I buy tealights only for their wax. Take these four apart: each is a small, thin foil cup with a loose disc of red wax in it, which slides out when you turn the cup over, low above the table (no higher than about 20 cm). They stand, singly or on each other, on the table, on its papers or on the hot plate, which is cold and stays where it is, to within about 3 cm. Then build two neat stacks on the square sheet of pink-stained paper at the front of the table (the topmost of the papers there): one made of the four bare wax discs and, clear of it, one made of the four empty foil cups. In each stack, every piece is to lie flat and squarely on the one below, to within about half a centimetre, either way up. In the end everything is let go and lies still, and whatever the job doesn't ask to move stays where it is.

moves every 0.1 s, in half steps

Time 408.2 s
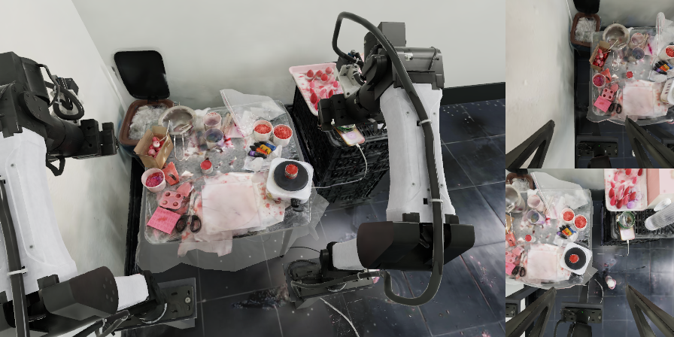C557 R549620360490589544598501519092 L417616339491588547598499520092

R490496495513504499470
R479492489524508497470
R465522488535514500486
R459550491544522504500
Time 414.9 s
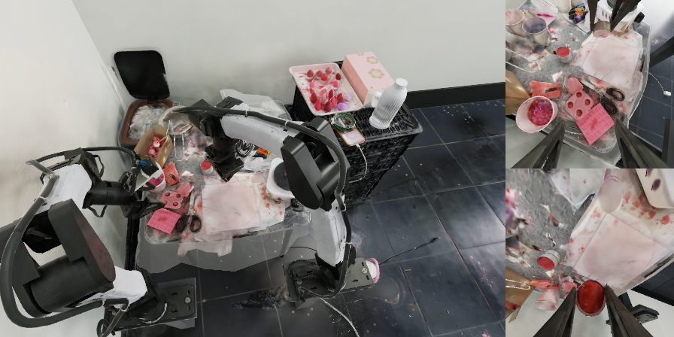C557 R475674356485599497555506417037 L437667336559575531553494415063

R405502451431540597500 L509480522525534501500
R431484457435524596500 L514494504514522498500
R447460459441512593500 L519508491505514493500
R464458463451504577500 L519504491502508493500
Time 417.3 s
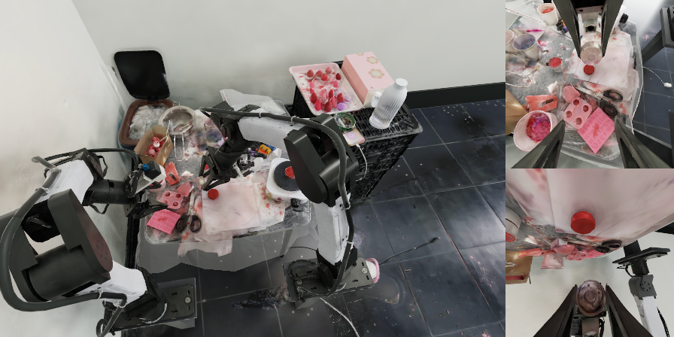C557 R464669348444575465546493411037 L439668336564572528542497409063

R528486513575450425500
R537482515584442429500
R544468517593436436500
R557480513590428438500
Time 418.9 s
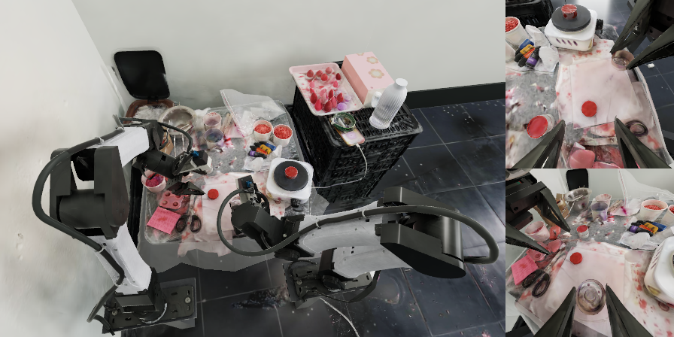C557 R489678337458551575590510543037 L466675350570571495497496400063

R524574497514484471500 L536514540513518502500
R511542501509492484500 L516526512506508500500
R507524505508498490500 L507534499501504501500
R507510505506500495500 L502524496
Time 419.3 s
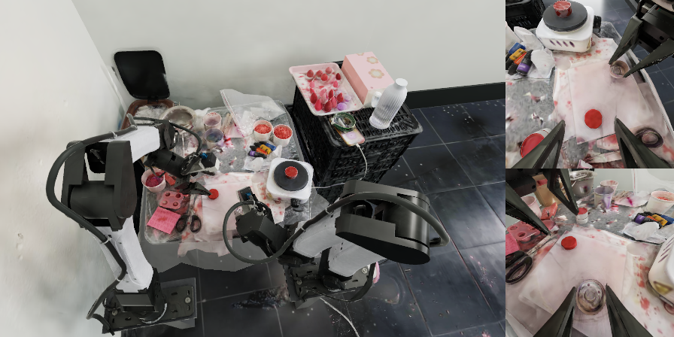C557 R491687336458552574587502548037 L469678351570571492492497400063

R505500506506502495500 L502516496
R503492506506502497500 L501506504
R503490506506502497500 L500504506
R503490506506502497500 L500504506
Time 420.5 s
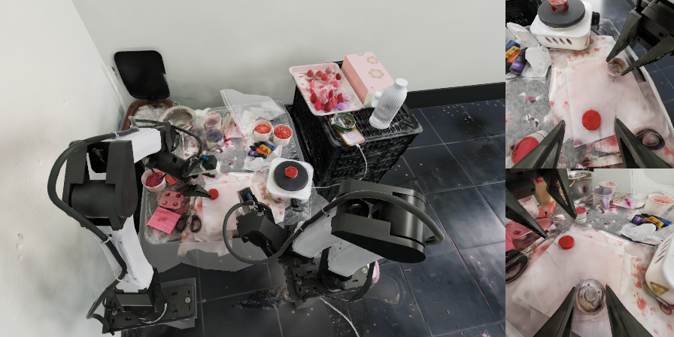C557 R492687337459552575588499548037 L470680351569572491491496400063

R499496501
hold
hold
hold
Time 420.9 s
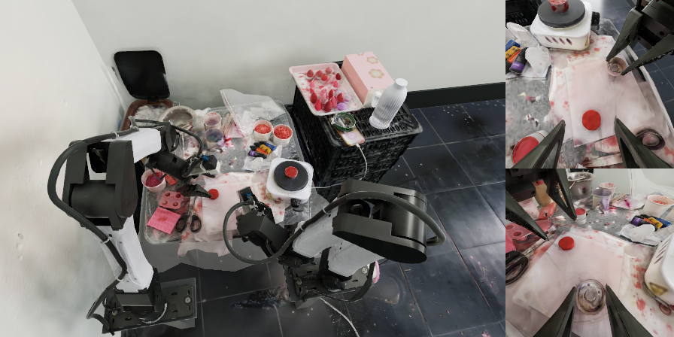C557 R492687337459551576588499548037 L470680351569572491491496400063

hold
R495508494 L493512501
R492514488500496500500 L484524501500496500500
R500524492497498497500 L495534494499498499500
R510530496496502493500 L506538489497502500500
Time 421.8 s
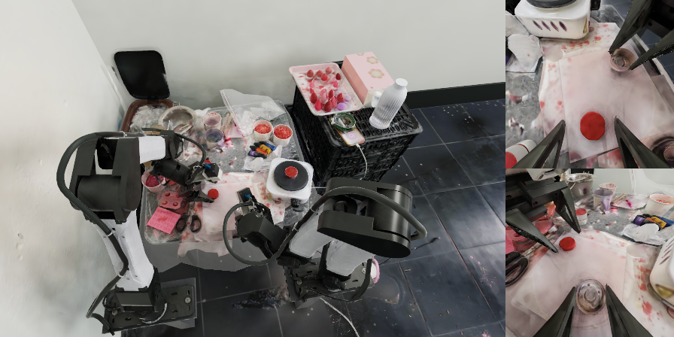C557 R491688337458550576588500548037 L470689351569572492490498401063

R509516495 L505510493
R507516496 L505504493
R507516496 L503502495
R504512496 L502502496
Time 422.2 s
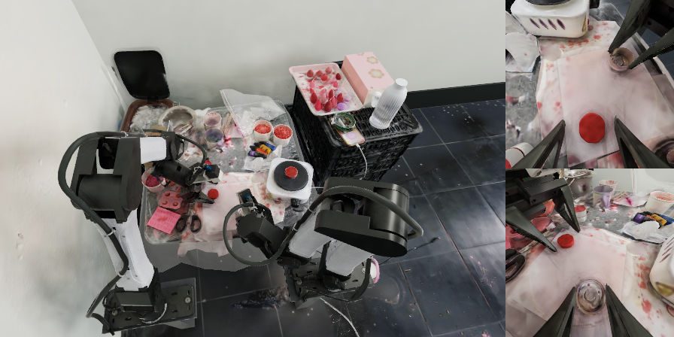C557 R491689337459551576588499548037 L470690350569572491490498401063

R503506497 L502502496
L502502496
L502502496
hold
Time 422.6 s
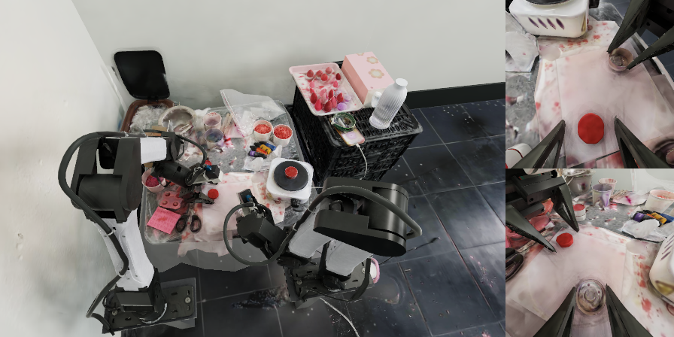C557 R492690337460551576588499547037 L470690350569572491490497401063

hold
hold
hold
R500500500500500500534 L500500500500498500462
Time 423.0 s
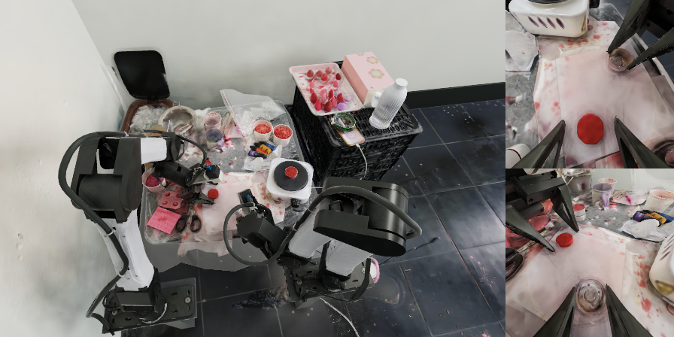C557 R492690337460551576588499547045 L470690350569572491491497400053

R500500500500500500534 L500500500500500500462
R500500500500500500518 L500498500499500499482
L500498500500500500495
L501498501501500499495
L501498501501500499495
R483456505504500510500 L500460518510500499505
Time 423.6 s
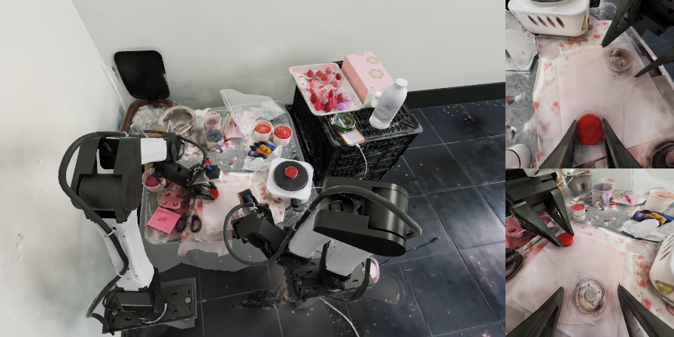C557 R492690337460552576588498547070 L470690350569572491491496400031

R465412512506500519500 L501424537520500498500
R484364527510510523500 L502402514516496499500
R506336540513520523500 L505388488511490498500
R558354564512538519492 L517420441509468498500
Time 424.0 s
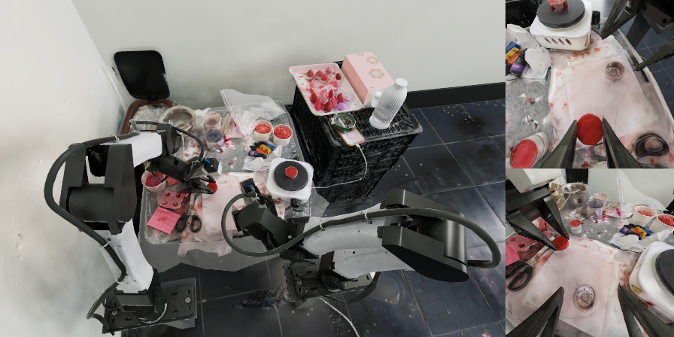C557 R495676340464550579591499542068 L471680349569572497494501400031

R590376586510552518492 L526462404503448497500
R607404592508558515500 L530498395493444495500
R610414589505556514500 L520514412485444495500
R600436585504550510500 L506540449477458499500
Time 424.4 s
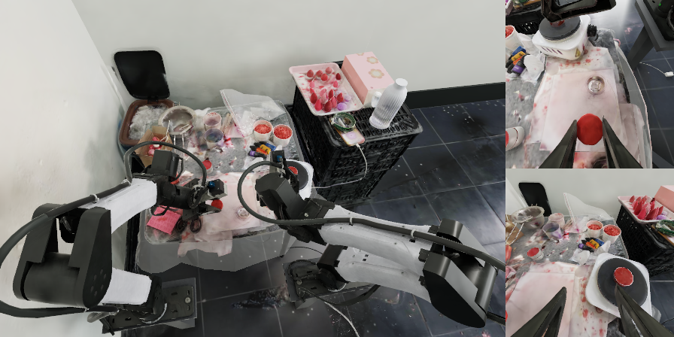C557 R515664354492549587600500509063 L476679333570570515516506401031

R591454580503546506500 L496556474474472501500
R565502552497530500500 L493546495483482502500
R547542528492518497500 L495536497490490504500
R522540515496506498500 L497516500497494503500
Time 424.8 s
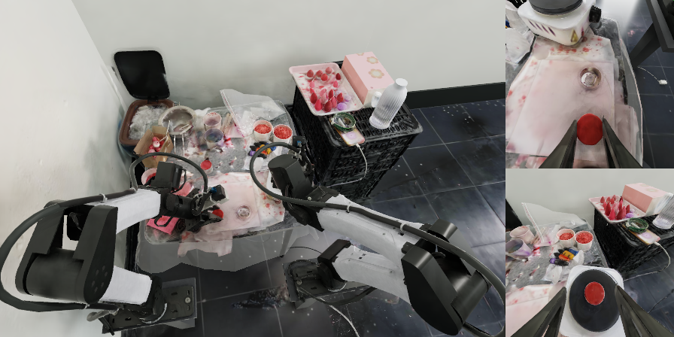C557 R527666363510550586599500488063 L476686331568572515525496403031

R511540506495500497500 L497506503
R501518504 L497502503
R497506503 L497502503
L497502503
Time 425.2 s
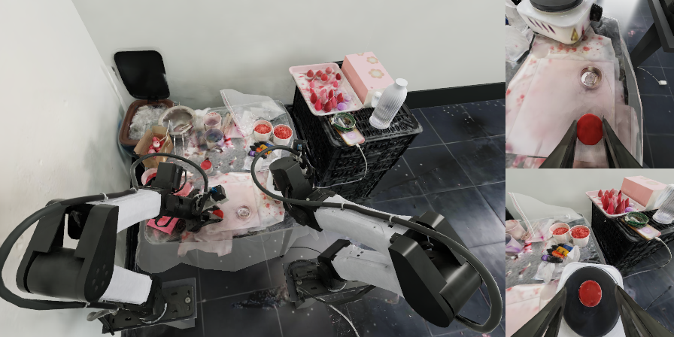C557 R529670363511551585599499487063 L476687331568572515525496403031

R497498503 L497502503
R497498503
R497498503
hold
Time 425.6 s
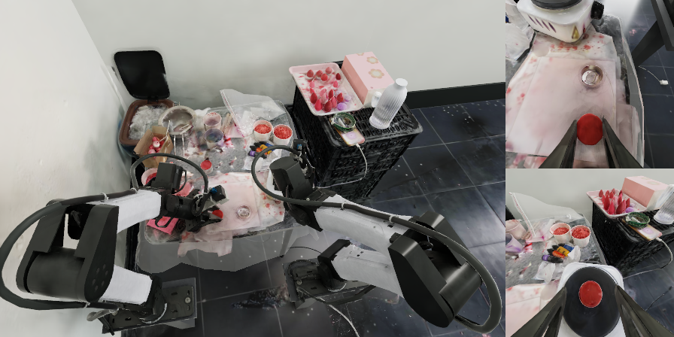C557 R528670363511551585599499488063 L476687331567572515526496404031

hold
hold
hold
hold
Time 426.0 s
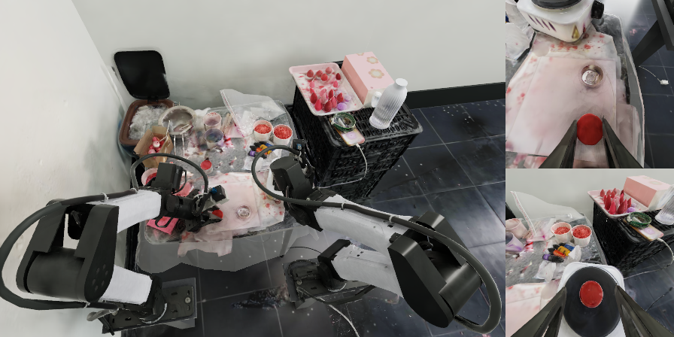C557 R528670363510551585599499489063 L476687331567572516526496404031

R501504499 L500504500
R502512496 L501512501
R503524500 L500516500
R501532504 L500518497
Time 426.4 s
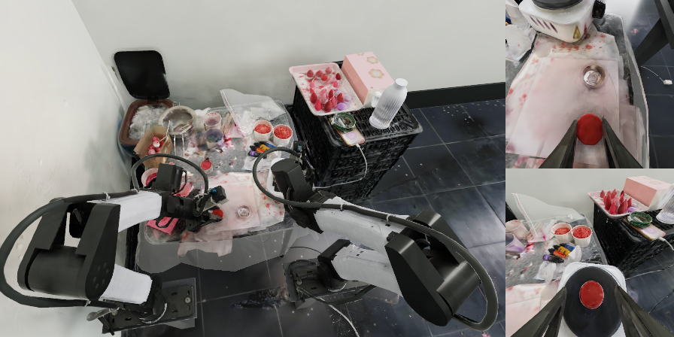C557 R528671364509550586599500489063 L476688332567572517526498403031

R501538504 L499516496
R503538503 L500512497
R504530502 L500510497
R503524500 L499508496
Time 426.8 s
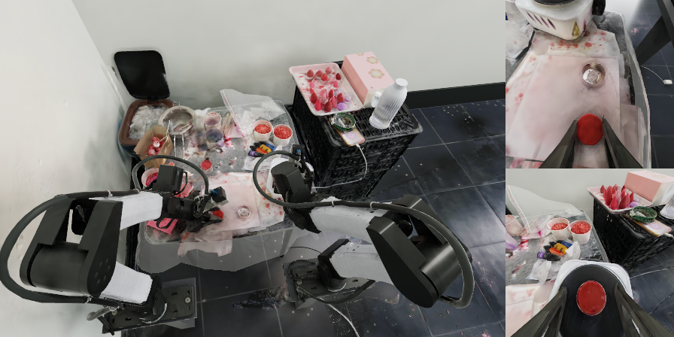C557 R528676365510550586599500489063 L476689331567572517526498403031

R500516500 L499506496
R500510500 L500506497
R501506499 L500506497
R501504499 L499504499
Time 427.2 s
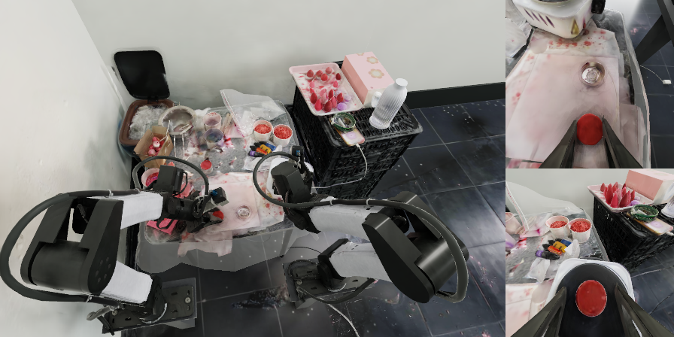C557 R528677365510551586599499489063 L476690331567572516526497403031

hold
hold
hold
R500502500499500499468 L500500500500500500540
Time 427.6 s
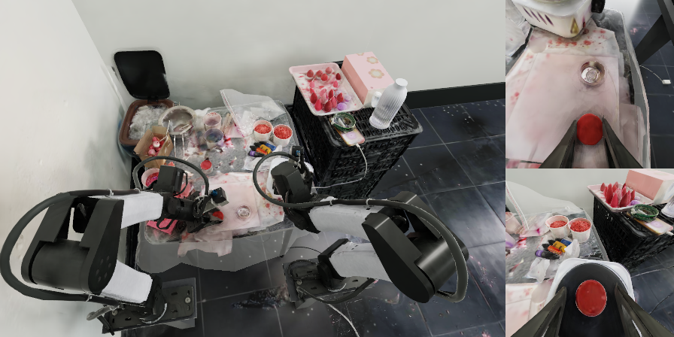C557 R529677365510551586599499489054 L476690331567572516526497403040

R500502500500500500468 L500500500500500500540
R500502500500500500485 L500500500500500500523
R500502500500500500495
R500502500500500500495
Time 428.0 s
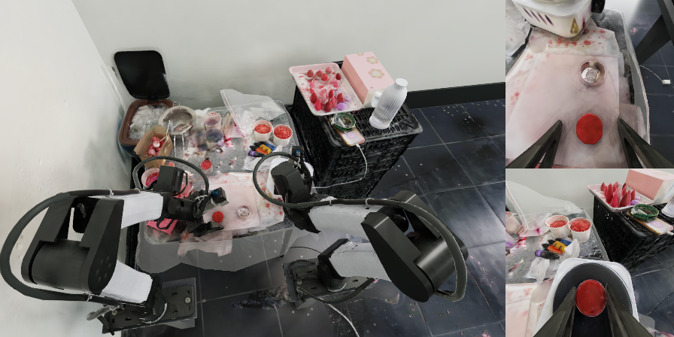C557 R528678365510551586599499489037 L476690331567572516526497403071

R500502500500500500495
R501502499500500500505
hold
R492452510505500506500 L502458520509500498500
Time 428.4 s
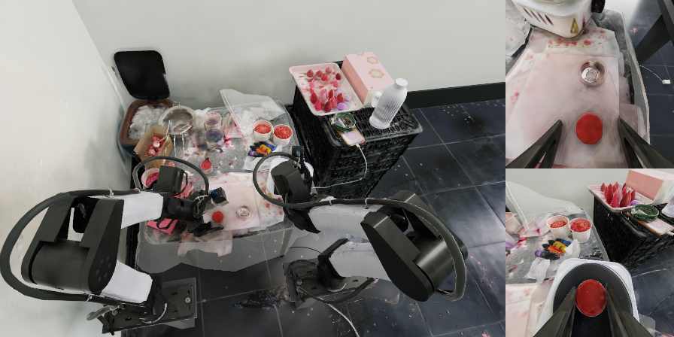C557 R529678365510551585599499489037 L476690331567573515526496404071

R486404521514500512500 L505416539519500497500
R462388518502510511500 L483374544522496494500
R438384512491520511500 L459348545523492493500
R401422500468540521500 L405384537516488494491
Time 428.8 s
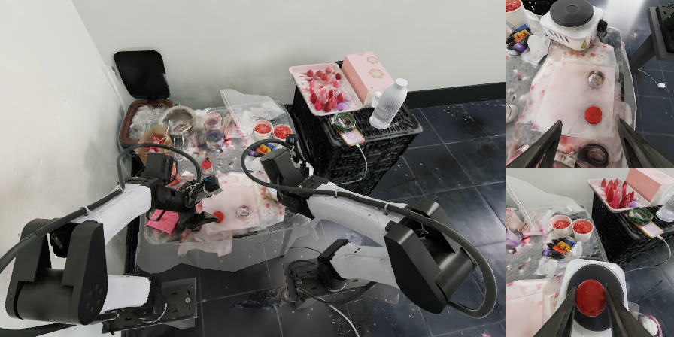C557 R524668363516563576599491487037 L471675333567572518532495405070

R376458493454558536500 L366422537514486495491
R360482494453574550500 L358450536518490500495
R353492492456584561500 L368458533523496501500
R355502491454588568500 L397466529524502506500
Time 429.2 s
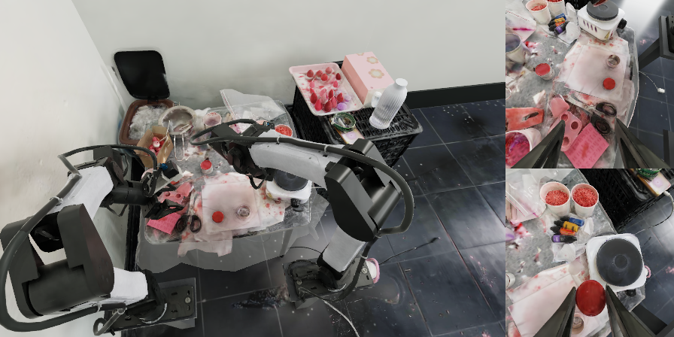C557 R506668360529586543591490459037 L447669336564572526545492411063

R356510487450588570500 L417476524522504510500
R355514477445584574500 L444480518519506510500
R353516471442578576500 L457482515515506508500
R369524456438574577500 L484496501507508502500
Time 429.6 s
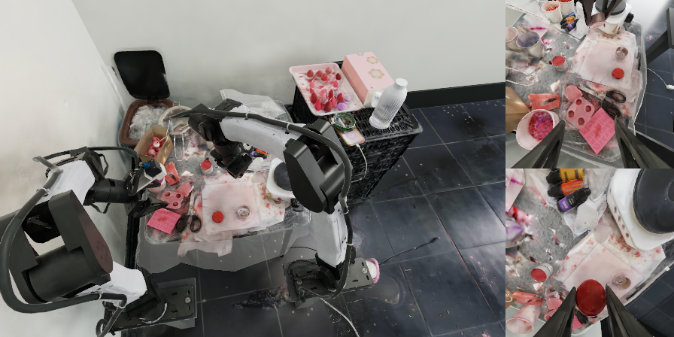C557 R485672358507599509569501427037 L439668337563572529545497411063

R380534444432568577500 L506508486500508500500
R388510450434554589500 L511508488499506499500
R402492451434540597500 L509506489
R427476455437524597500 L505500493
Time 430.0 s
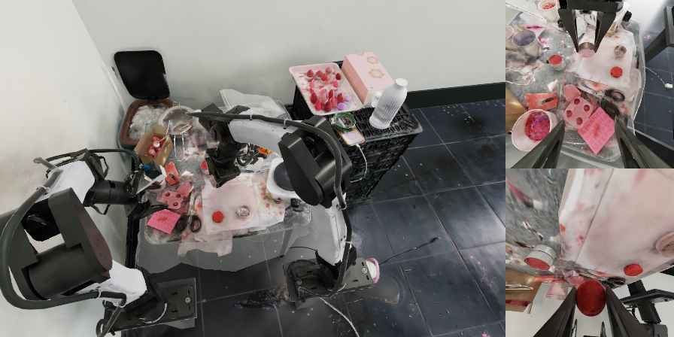C557 R470680355462591485544504410037 L439669337563572528544497410063

R443454457443512595500 L503500495
R458450462452504578500 L503500495
R471460464459500562500 L503500495
R479462471468498545500 L502500496
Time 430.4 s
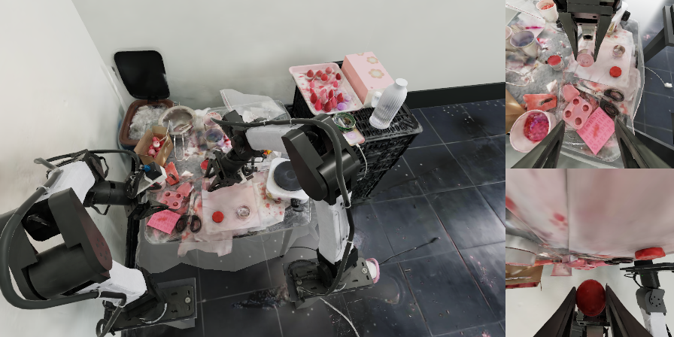C557 R465679352432567472538500408037 L439669336564572527543497410063

R484464477474496534500
R487468485483498523500
R491478490489498515500
R493484493491498508500
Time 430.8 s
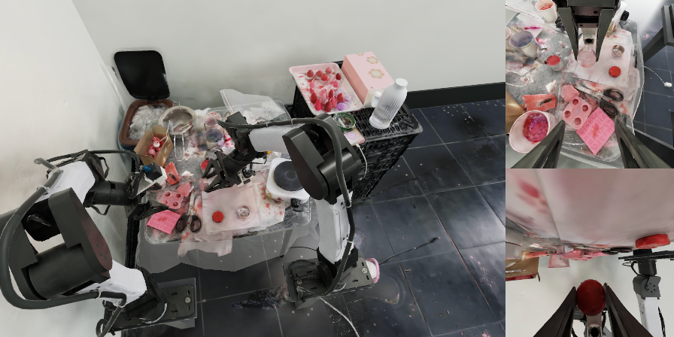C557 R464676351426558467539498408037 L439669336564572527542497409063

R495486494494500505500
R495488497494500505500
R495488497496500504500
R496490498
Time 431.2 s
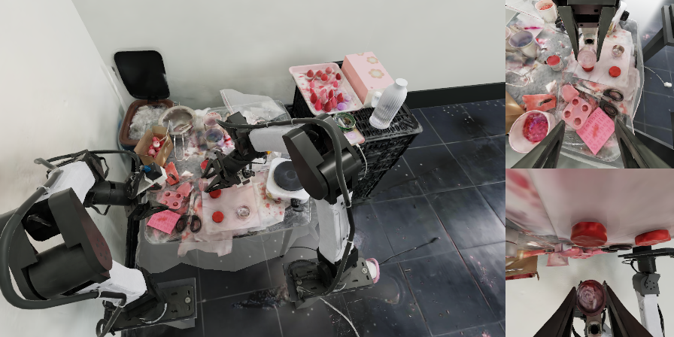C557 R463676350425556466539497408037 L439669336564572527542497409063

R497492500
R499494501
R499494501
R499496501
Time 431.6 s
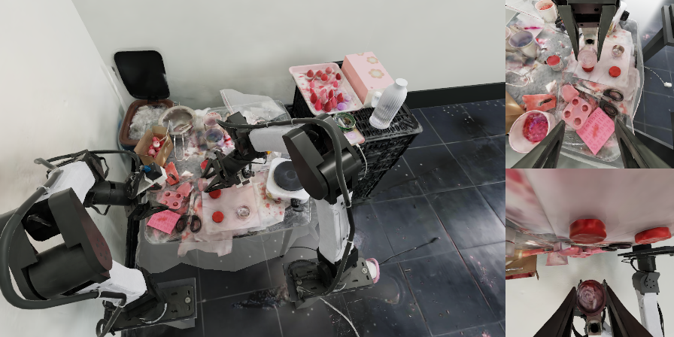C557 R463675350424555465539496408037 L439669336564572527542497409063

R499496501
R500496503
R499496501
R499496501
R499496501
R499496501
R499496501
R499496501
R491464508516496494500
R484432515531494483500
R494438514543484458500
R505456503550472439500
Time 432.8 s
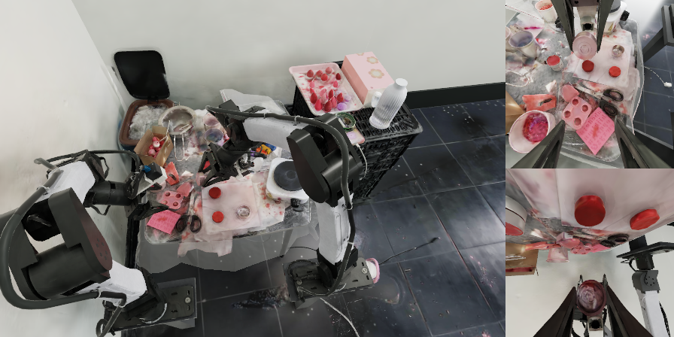C557 R463667350435568466542495410037 L439669336564572527542497409063

R524476500561460427500
R535490506571450423500
R545494511580442425500
R549490513587438430500
